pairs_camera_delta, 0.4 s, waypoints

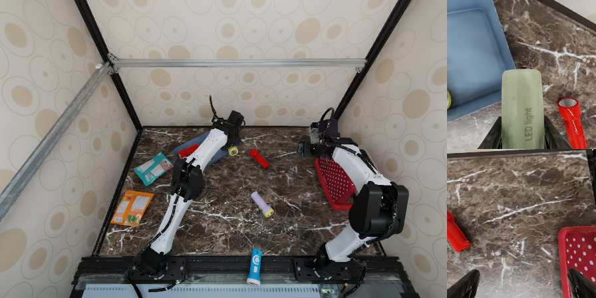R 384 11 905, 2 9 100, 100 3 -2, 93. L 32 -25 1003, 7 18 98, 93 -38 0, 36. Camera 879, 1 -63 -78

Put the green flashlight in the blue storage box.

R: rotation rx=+0.0 ry=+0.1 rz=+0.0 | L: position x=-72 y=-45 z=+43 rotation rx=+5.9 ry=-5.6 rz=-14.2 grip=-35
